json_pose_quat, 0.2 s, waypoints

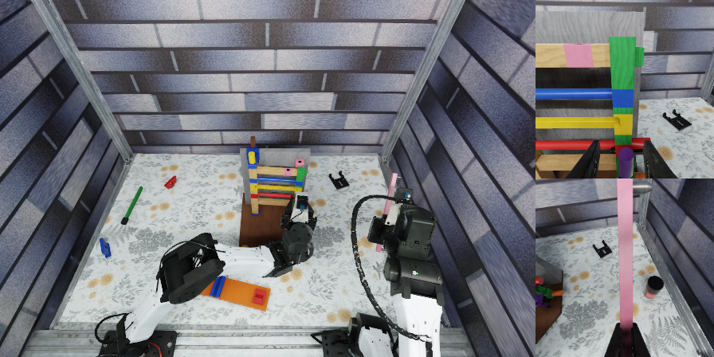R 249 -365 265, 82 -22 -53, -25 -97 0, 10. L 366 -150 182, 100 -8 -1, -8 -100 -3, 40. Camera -122 -53 875, 64 0 -77, 0 -100 0
{"right": {"position": [0.249, -0.365, 0.265], "rotation": [0.064, 0.868, -0.111, 0.480], "gripper": 0.010}, "left": {"position": [0.366, -0.150, 0.182], "rotation": [0.019, 0.708, -0.037, 0.705], "gripper": 0.040}}

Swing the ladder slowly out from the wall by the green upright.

{"right": {"gripper": 0.000}, "left": {"position": [0.370, -0.152, 0.187], "rotation": [0.028, 0.705, -0.041, 0.708], "gripper": 0.041}}
